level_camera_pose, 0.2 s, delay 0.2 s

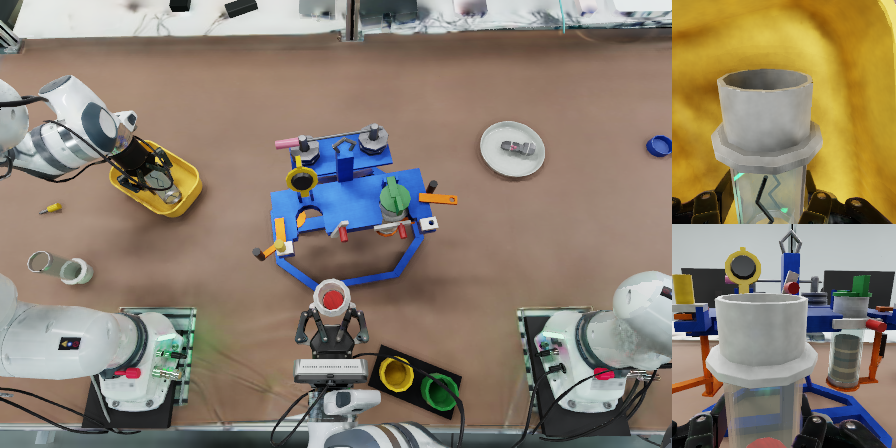R -23 718 100, -1 13 99, 100 -1 1, 54. L -516 902 437, 16 97 -18, 72 0 69, 53. Camera 934, -2 94 33, 100 2 0
R494680275499513599600499501054 L371725359516597482572500569053

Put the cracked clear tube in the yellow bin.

R489681280484517597599500516014 L371726360516597482572500569014
